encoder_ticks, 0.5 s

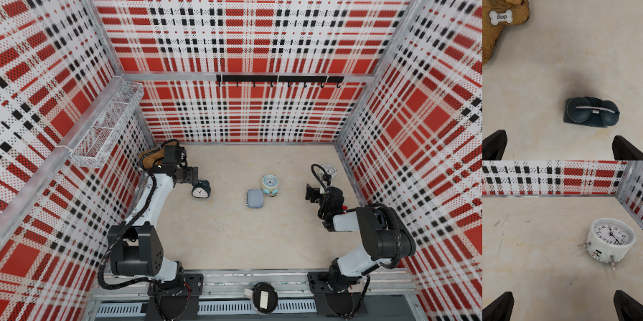R joints -1 92 21 50 4 -1, 391 -320 79, 93 -8 -36, -7 -100 4, 92. L joints 0 85 71 -42 -1 0, 387 302 178, 56 0 -83, 0 -100 0, 91. Camera -123 76 888, 64 -2 -77, -2 -100 2
2037,3099,2287,2616,2092,2040,92,2044,3014,2860,1573,2041,2044,91

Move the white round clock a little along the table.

2007,3096,2495,2169,2111,2168,92,2044,3014,2860,1573,2041,2044,92
